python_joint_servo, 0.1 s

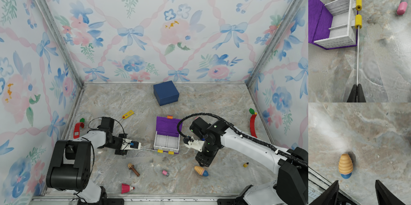R joints 39 84 60 -67 0 -15, 182 -156 85, -4 -1 -100, 81 -59 -2, 57. L joints -3 90 40 -28 46 99, 258 170 40, 11 -73 -68, -94 15 -31, 3. Camera -119 70 881, 62 0 -78, 0 -100 0
right.servo_j([0.672, 1.474, 1.040, -1.169, -0.009, -0.270])
right.gripper.move(0.057)
left.servo_j([-0.050, 1.565, 0.697, -0.482, 0.805, 1.726])
left.gripper.move(0.003)

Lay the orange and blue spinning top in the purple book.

right.servo_j([0.736, 1.463, 1.009, -1.171, 0.014, -0.169])
right.gripper.move(0.058)
left.gripper.move(0.000)
